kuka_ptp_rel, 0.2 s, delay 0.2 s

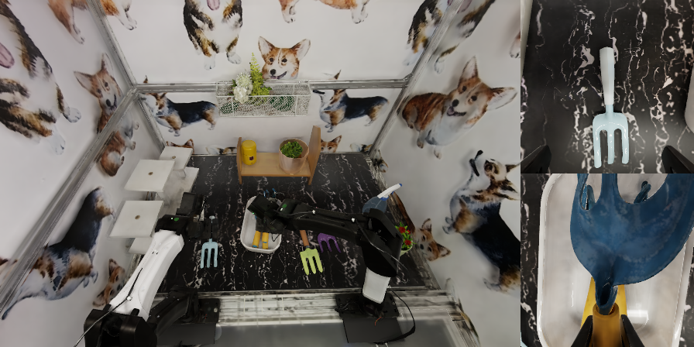R joints 56 106 80 -42 13 61, 267 33 107, 38 16 -91, -8 -98 -21, 21. L joints -9 61 48 -53 -4 -9, 238 271 141, 40 0 -92, 0 -100 0, 89. Camera -114 66 872, 64 -2 -76, -3 -100 0

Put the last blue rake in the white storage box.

R: PTP_REL {A1 -0.03, A2 -0.06, A3 -0.16, A4 0.11, A5 -0.01, A6 -0.02}
R: GRIP(0.0)
L: GRIP(89.4)
